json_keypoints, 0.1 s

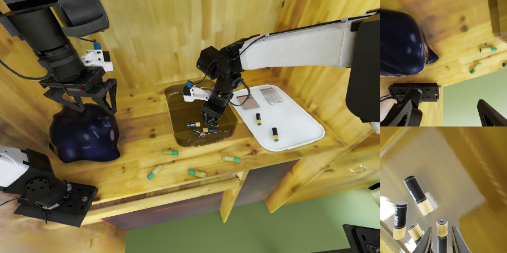R 314 28 25, -2 30 -95, 96 -27 -10, 26. L 159 279 201, -1 0 -100, -1 -100 0, 85. Camera -77 -5 439, 64 17 -75, 17 -98 -7
{"right": {"points": [316.1, -8.5, 139.6, 291.8, 33.8, 27.6, 336.0, 21.5, 22.9]}, "left": {"points": [159.5, 279.8, 321.0, 158.4, 226.9, 201.1, 159.0, 332.1, 200.9]}}

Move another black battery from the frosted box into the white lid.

{"right": {"points": [315.6, -8.4, 133.6, 290.7, 33.0, 21.3, 335.4, 20.4, 16.5]}, "left": {"points": [159.6, 279.8, 320.9, 158.5, 227.1, 200.9, 159.2, 332.3, 200.8]}}
